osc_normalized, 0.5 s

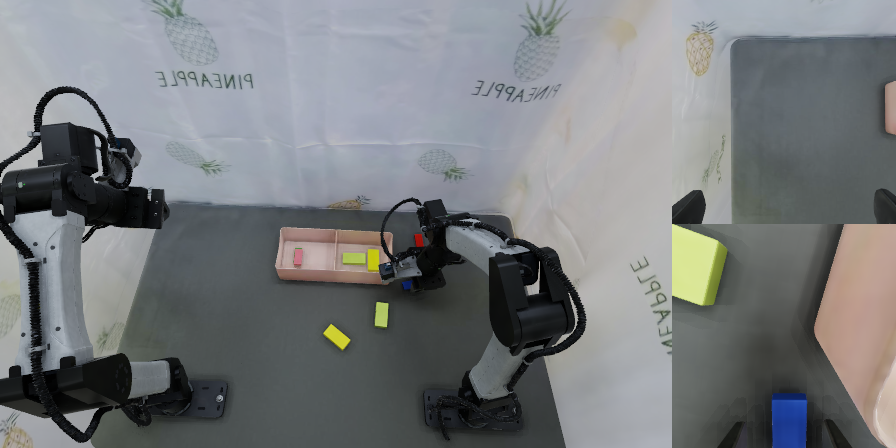R 278 -198 21, -8 24 -97, 97 24 -2, 41. L 275 353 307, 46 -1 -89, -1 -100 1, 93. Camera -117 -14 926, 52 1 -85, 4 -100 2

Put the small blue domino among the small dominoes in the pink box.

[0.001, 0.003, -0.002, 0.000, 0.000, 0.000, 0.11, 0.000, 0.000, 0.000, 0.000, 0.000, 0.000, -1.00]
